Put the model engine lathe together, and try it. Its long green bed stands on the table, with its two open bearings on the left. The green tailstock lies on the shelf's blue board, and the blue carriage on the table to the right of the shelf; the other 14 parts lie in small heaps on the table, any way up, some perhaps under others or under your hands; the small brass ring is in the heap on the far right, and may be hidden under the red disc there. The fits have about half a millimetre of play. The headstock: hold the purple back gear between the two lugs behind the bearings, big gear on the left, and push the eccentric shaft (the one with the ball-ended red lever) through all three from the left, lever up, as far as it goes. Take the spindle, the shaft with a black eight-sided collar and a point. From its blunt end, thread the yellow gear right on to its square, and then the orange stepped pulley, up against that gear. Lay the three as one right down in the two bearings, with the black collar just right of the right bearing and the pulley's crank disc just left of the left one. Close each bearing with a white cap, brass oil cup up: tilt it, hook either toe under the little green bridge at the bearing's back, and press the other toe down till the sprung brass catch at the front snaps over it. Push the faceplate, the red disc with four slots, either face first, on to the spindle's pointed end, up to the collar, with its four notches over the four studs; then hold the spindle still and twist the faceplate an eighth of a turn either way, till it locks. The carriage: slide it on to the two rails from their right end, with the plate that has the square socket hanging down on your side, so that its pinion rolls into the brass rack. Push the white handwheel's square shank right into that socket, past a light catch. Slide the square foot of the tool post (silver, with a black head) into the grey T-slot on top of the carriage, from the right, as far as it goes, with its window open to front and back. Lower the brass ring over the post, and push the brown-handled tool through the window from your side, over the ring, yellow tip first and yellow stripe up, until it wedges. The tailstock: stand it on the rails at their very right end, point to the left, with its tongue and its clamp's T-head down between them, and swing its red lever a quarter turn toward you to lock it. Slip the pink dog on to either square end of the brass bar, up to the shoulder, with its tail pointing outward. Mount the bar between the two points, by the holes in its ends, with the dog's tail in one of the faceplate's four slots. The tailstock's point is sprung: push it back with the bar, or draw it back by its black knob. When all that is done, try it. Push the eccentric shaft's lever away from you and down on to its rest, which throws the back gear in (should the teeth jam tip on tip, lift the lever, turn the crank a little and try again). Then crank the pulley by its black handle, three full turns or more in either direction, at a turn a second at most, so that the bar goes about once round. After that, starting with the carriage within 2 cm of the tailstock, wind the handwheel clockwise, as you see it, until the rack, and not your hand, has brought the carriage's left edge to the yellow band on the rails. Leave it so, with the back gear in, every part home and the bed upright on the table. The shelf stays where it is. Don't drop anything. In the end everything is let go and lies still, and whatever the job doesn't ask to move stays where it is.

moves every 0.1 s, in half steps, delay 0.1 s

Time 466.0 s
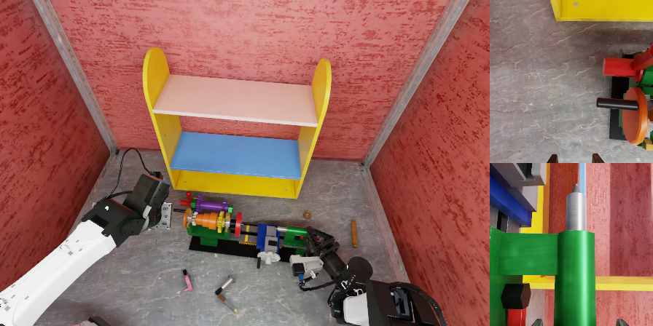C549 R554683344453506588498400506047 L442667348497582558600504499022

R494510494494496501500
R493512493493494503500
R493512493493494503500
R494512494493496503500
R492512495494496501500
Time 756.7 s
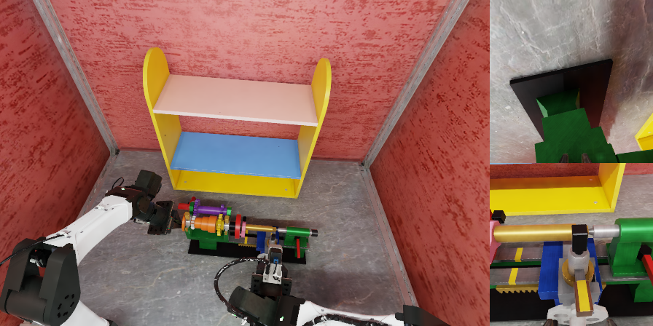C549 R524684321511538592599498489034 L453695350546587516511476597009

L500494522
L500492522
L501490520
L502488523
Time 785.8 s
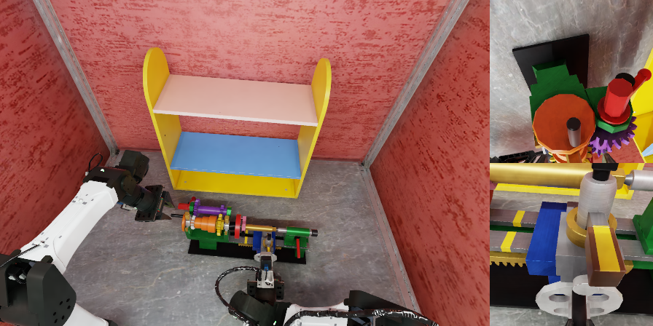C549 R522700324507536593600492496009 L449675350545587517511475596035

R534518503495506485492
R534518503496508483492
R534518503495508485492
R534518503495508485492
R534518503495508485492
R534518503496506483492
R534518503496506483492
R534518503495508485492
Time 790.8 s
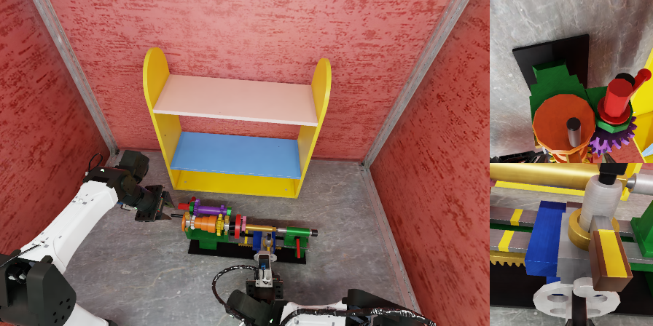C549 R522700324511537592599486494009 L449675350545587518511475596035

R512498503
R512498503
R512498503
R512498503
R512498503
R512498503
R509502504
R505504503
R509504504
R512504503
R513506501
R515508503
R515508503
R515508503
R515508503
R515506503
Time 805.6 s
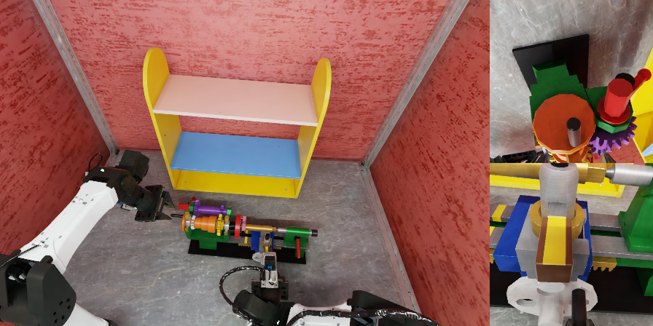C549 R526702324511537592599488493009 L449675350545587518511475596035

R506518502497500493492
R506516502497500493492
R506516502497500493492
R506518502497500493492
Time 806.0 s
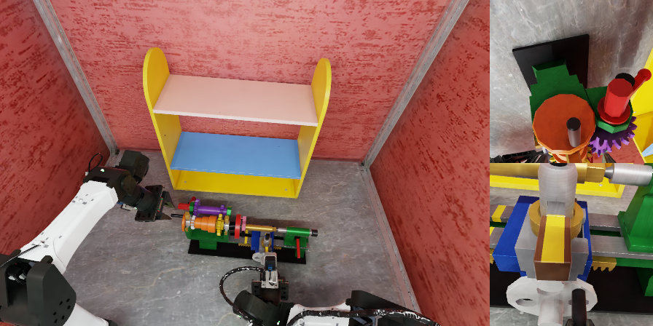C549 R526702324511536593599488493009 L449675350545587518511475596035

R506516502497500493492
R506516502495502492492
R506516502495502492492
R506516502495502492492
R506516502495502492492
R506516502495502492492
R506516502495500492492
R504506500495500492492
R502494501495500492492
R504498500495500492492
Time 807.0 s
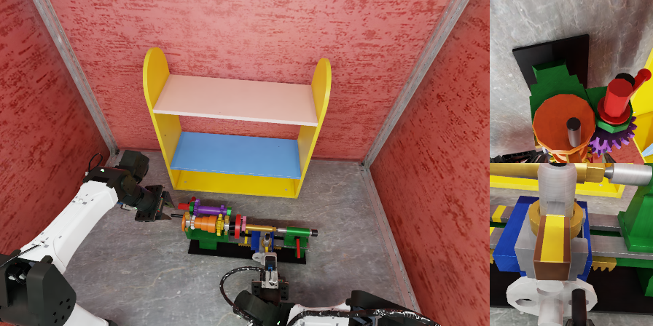C549 R526702324510536593599488493009 L449675350545587518511475596035

R506502502497502493492
R509506501497502493492
R509508501497502493492
R509508501497502493492
R509508501497502493492
R509508501497502493492
R509508501497502493492
R509508501497502493492
R507508500497502493492
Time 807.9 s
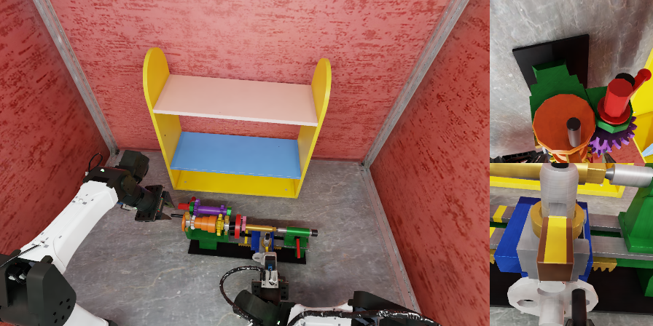C549 R526701324510537592599488494009 L449675350545587518511475596035

R506506502499502494492
R506506502499502494492
R504506500
R504504500
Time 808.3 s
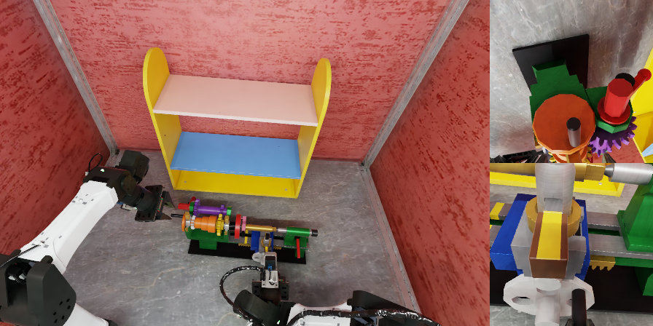C549 R526702324511537592599487494009 L449675350545587518511475596035

hold
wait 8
R500504500
R500506500
R500508500
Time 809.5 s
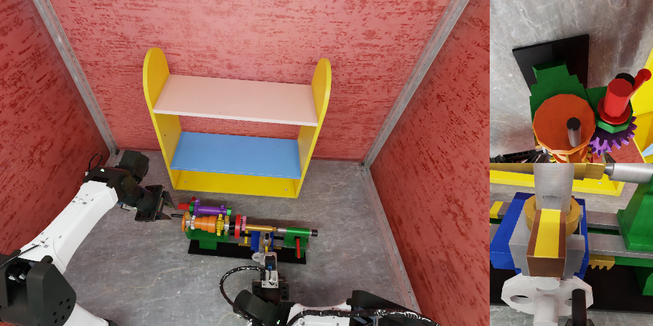C549 R527702324512537592599486493009 L449675350545587518511475596035

R502510501
R502512501
R503514499
R502518501
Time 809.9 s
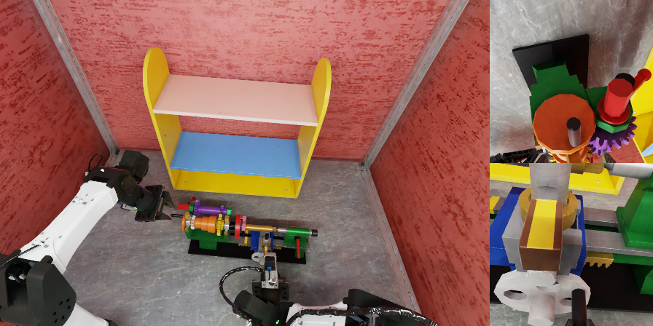C549 R527703324513537592598484493009 L449675350545587518511475596035

R503522502
R502528501
R497530501
R494530501
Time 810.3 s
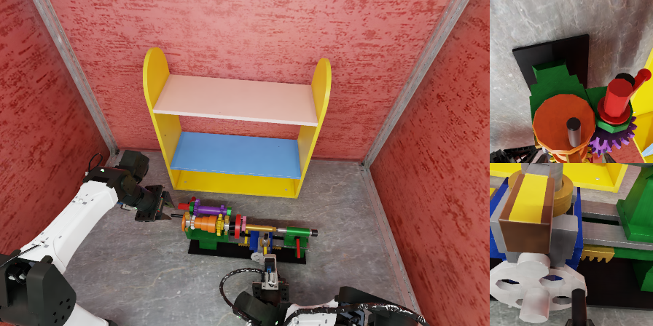C549 R528706324513537592598483493009 L449675350545587518511475596035

R490528501
R486528500500498507492
R483530501499498509492
R477530502499498509492
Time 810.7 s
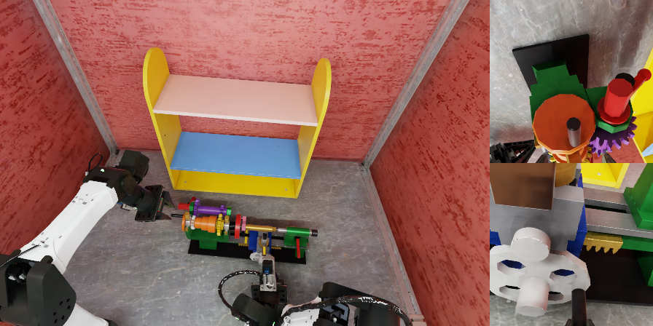C549 R527709324514536592598482492009 L449675350545587518511475596035

R473530502497498508492
R468528501496498507492
R463528502495496508492
R460524503494496510492
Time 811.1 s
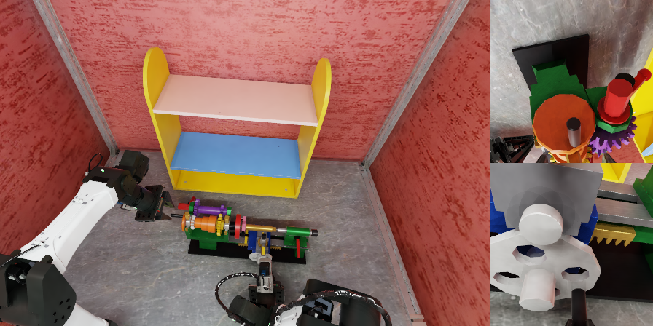C549 R525712324515534593598480491009 L449675350545587518511475596035

R457522504494496513492
R461518501494496513492
R461514501494496513492
R460512503494496513492
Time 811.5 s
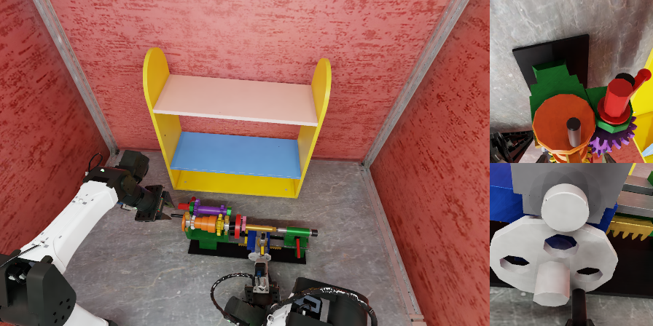C549 R523714324516535593598480491009 L449675350545587518511475596035

R458512502494494513492
R456510502496494514492
R453508503495494516492
R456508502496494517492
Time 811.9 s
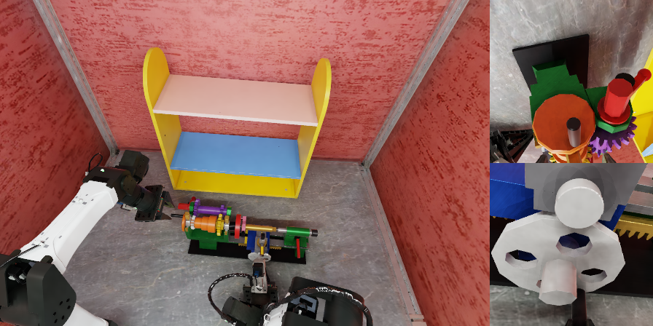C549 R522715324517534592597477491009 L449675350545587518511475596035

R457506501495494518492
R460506503495494518492
R461504501495494518492
R461504501495494518492
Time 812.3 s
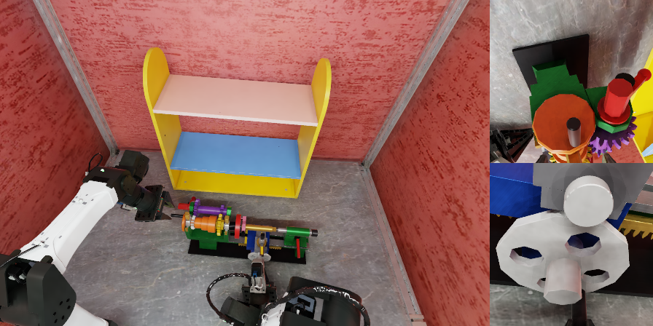C549 R521715324517535592597477491009 L449675350545587518511475596035

R461506501495494518492
R461504501495494518492
R461504501495494518492
R461504501496494517492
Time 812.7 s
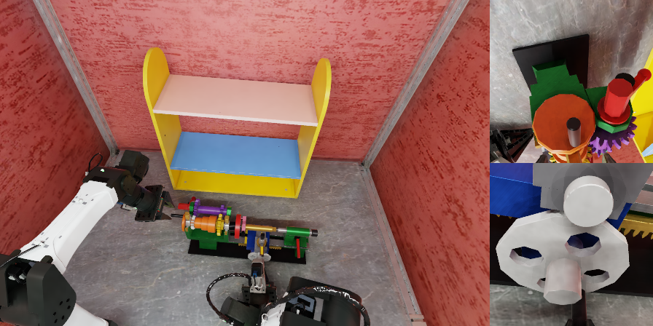C549 R521715324517535592597477490009 L449675350545587518511475596035

R461506501496494517492
R461504501495494518492
R461504501495494518492
R461504501495494518492
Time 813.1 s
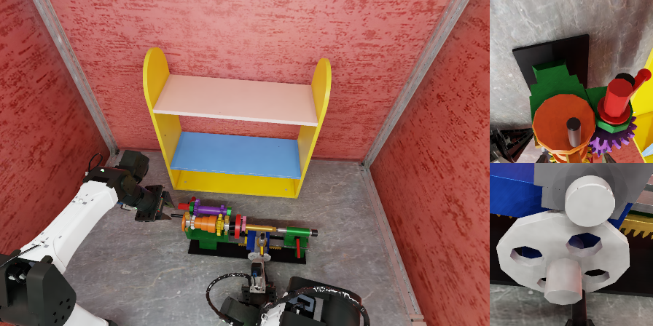C549 R521715324517535592597477490009 L449675350545587518511475596035

R475502503497494519492
R486500503497496519492
R495500504498496518492
R495500504498496518492
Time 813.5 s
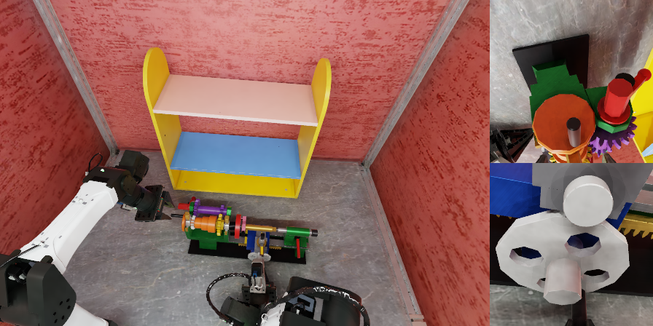C549 R522715324517534592597479490009 L449675350545587518511475596035

R486500503497496515492
R479504503496494514492
R472504503494496513492
R466506504494496513492
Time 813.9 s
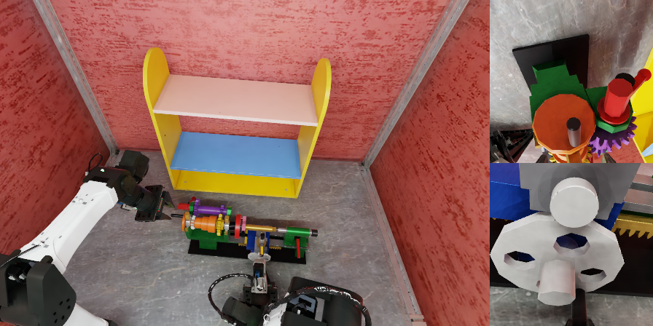C549 R522715324516534593598480490009 L449675350545587518511475596035

R466506504494496513492
R462506504496496514492
R459504505496494514492
R459504505496494517492
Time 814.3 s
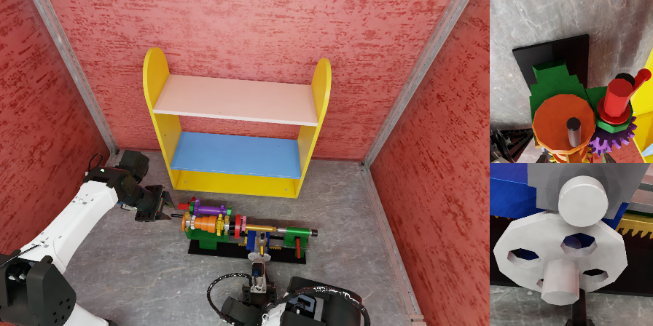C549 R521715324517534592597478490009 L449675350545587518511475596035

R462502504496494517492
R462502504496494517492
R462502504496494517492
R462502504496494517492
R462502504496494517492
R462502504496494517492
R462502504496494517492
R462502504496494517492
R462502504498494518492
R462502504498494518492
R462502504498494518492
R462502504498494518492
R475504505498496518492
R485506505498496518492
R493508503498496518492
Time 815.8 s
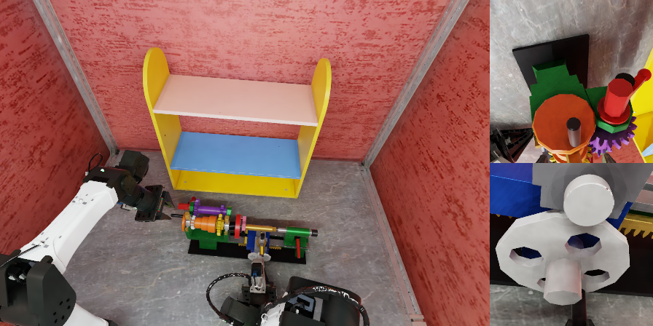C549 R521715324517534592597478490009 L449675350545587518511475596035

R493508503498496518492
R488510504496496514492
R482512503495496511492
R476512504495496511492
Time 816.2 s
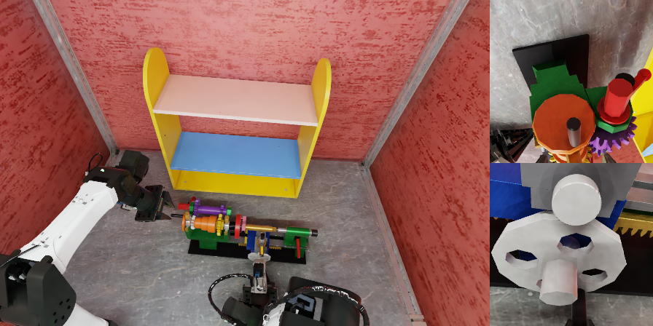C549 R522715324516534593598481490009 L449675350545587518511475596035

R469514504495496511492
R469512504495496511492
R466512504495496511492
R462512504494494513492
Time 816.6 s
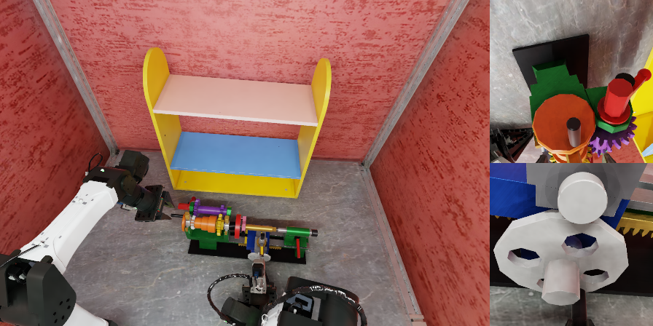C549 R521715324516533593597480490009 L449675350545587518511475596035

R462510504494494513492
R462510504495494516492
R462510504494494517492
R462510504494494517492
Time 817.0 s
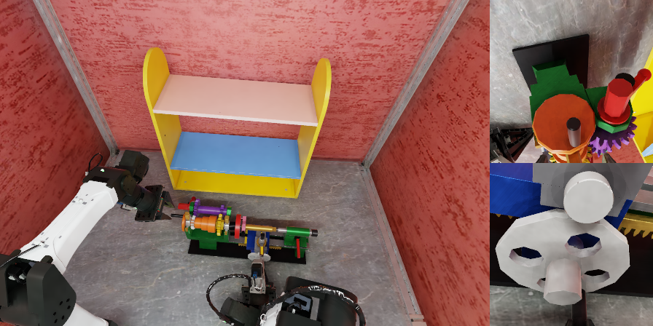C549 R521715324517533593597478490009 L449675350545587518511475596035

R462510504494494517492
R462510504494494517492
R462510504494494517492
R462510504494494517492
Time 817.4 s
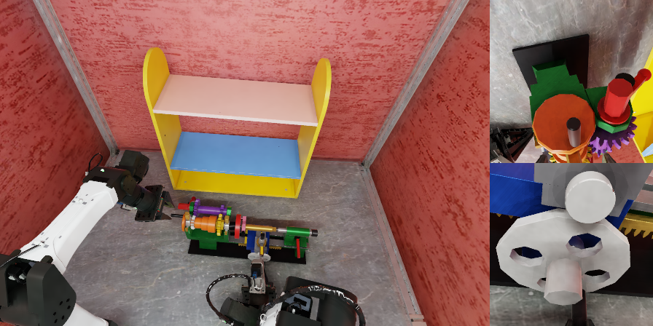C549 R521715324517533593597478490009 L449675350545587518511475596035

R463510505494494517492
R463510505495494518492
R463510505495494518492
R462510504495494518492
R462510504495494518492
R476504504495494518492
R486500503495496518492
R493496503495496518492
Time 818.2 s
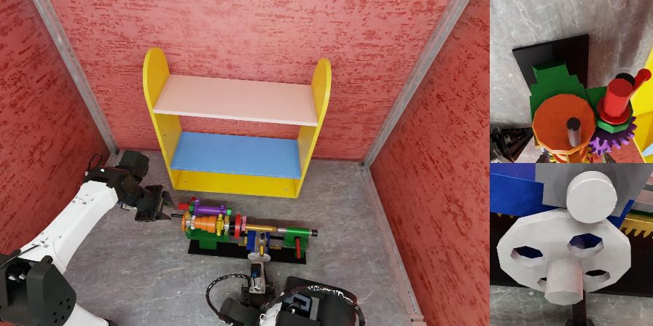C549 R521715325517533593597478490009 L449675350545587518511475596035

R493496503495496518492
R487498501495494516492
R479502503495496516492
R472502503496496514492
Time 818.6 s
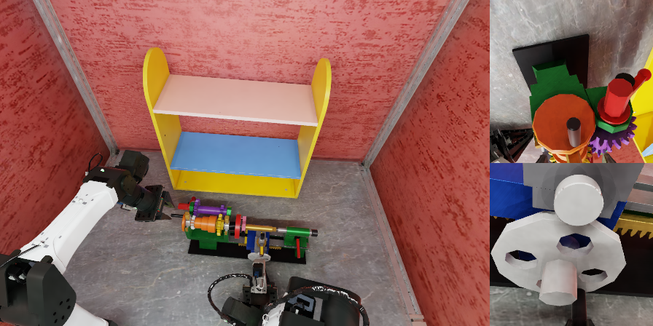C549 R522715324516534593597479490009 L449675350545587518511475596035

R467502503496496514492
R466502504496496514492
R463502505495496516492
R459502505496496517492
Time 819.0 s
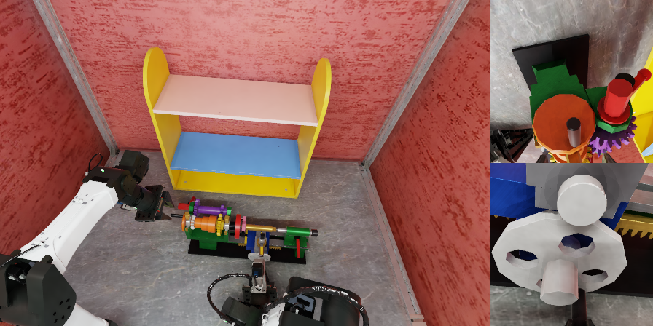C549 R522715324517534593597478490009 L449675350545587518511475596035

R459502505496496517492
R462502504498494518492
R463500505498494518492
R463500505498494518492
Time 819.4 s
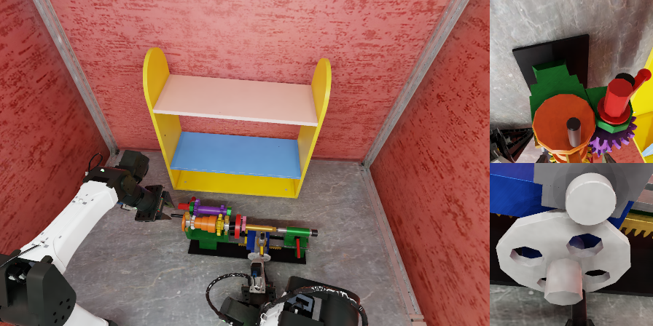C549 R521715324517534592597478490009 L449675350545587518511475596035

R463500505498494518492
R465500503498494518492
R463500505498494518492
R465500503498494518492
R465500503498494518492
R465500503498494518492
R465500503498494518492
R463500505498494518492
R465500503498494518492
R453496506501494529492
R444492507500492540492
R451492509502492549492
R460490507503492554492
R480494506503494547492
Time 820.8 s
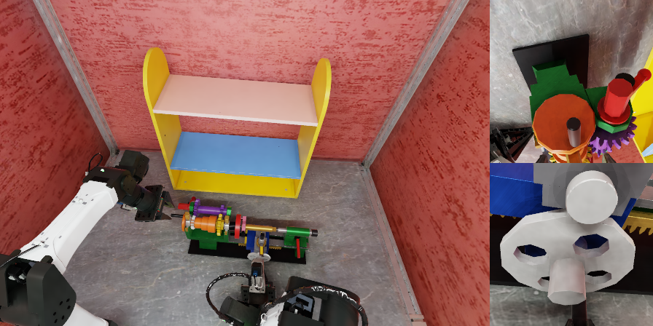C549 R520715325514535593598485490009 L449675350545587518511475596035

R491496503500494538492
R499498502499496528492
R497500501496496521492
R490502501496496514492
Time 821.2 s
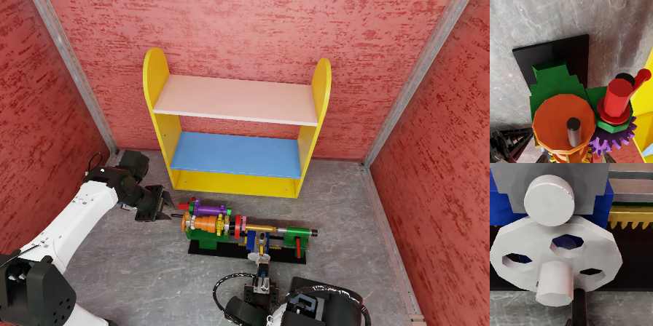C549 R521715324510535593599496491009 L449675350545587518511475596035

R486504500497496512492
R481504500495496511492
R477504502495496511492
R473506502495496511492
R470506502495494511492
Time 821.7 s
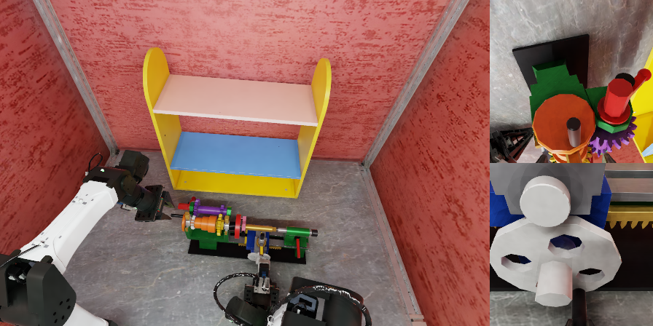C549 R521715324510535593599496491009 L449675350545587518511475596035

R466506502497494512492
R463504502497494512492
R464504501497494512492
R466504502497494512492
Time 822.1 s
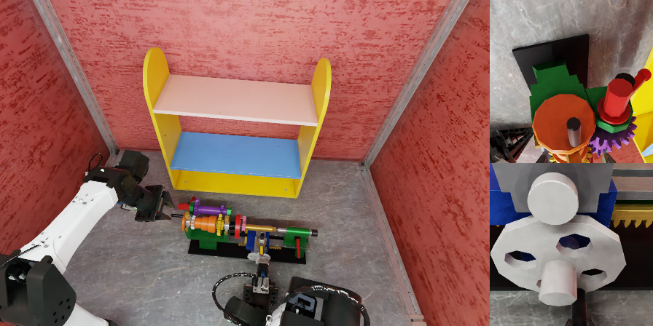C549 R520715325510535593599495490009 L449675350545587518511475596035

R466504502497494512492
R467504503496494514492
R467504503496494514492
R466504502496494514492
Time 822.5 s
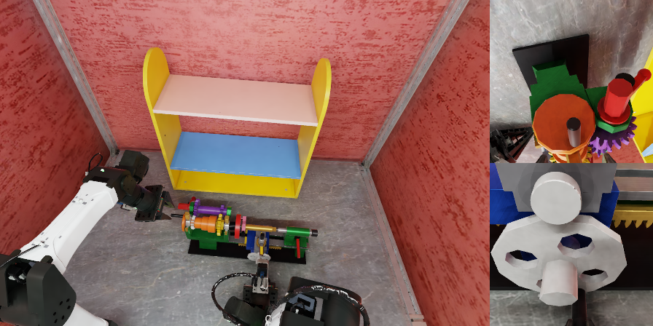C549 R520715325511535593599495490009 L449675350545587518511475596035

R467504503496494514492
R467504503497494515492
R467504503497494515492
R466502502497494515492
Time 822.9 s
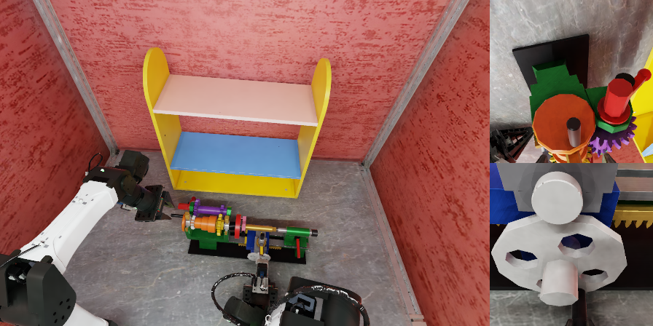C549 R520715325511535593599495490009 L449675350545587518511475596035

R467504503497494515492
R467504503497494515492
R467502503497494515492
R476502501496494514492
R483500501496494514492
R494500501497494512492
R503500502497496512492
R503500502495496511514
R499500502496496509507
R497502501496496507505
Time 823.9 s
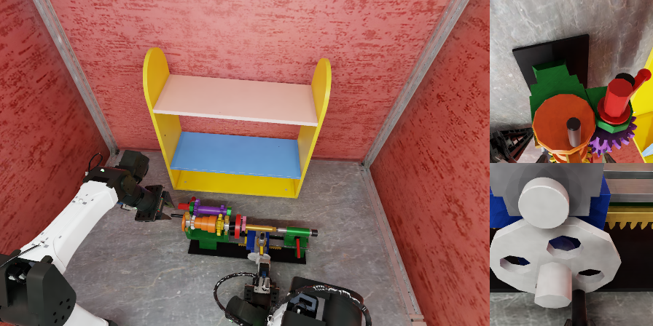C549 R523714327514534593599497486019 L449675350545587518511475596035

R480508487492488505500
R478514483490484505500
R474514481490482505500
R478516483490484505500
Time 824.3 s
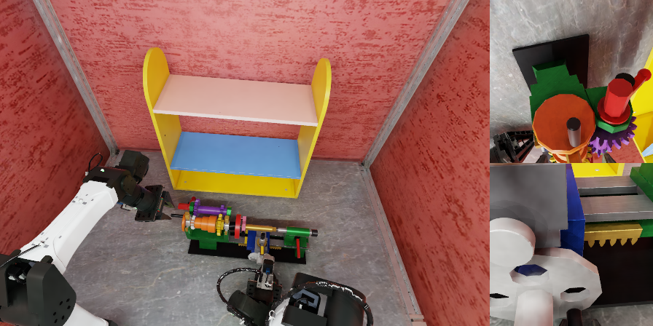C549 R524713327515532594599499485016 L449675350545587518511475596035

R466518486489484502500
R463518491489488502500
R466516494492490502500
R467514500492494502500
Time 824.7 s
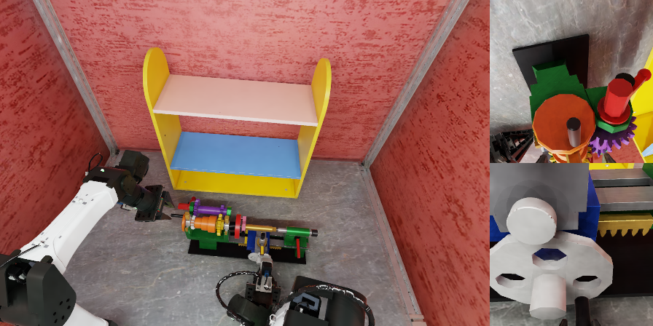C549 R521714325510534594599500489016 L449675350545587518511475596035

R468516498493494500500
R472518499493494500500
R473520497493494500500
R475520498492496497500
